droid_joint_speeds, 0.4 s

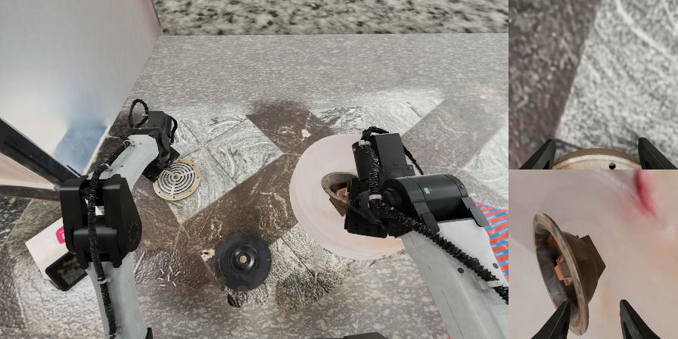R joints 6 77 78 -73 12 105, 281 -235 211, 32 -17 -93, -93 15 -35, 45. L joints 1 136 108 -47 -21 -53, 512 304 14, 23 36 -90, 84 -54 0, 75. Camera 96 -11 698, 51 -1 -86, -1 -100 0

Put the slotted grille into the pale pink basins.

[0.12, -0.11, 0.33, -0.39, 0.12, 0.17, 0.51, -0.22, -0.21, -0.25, -0.15, 0.15, -0.25, 0.20]
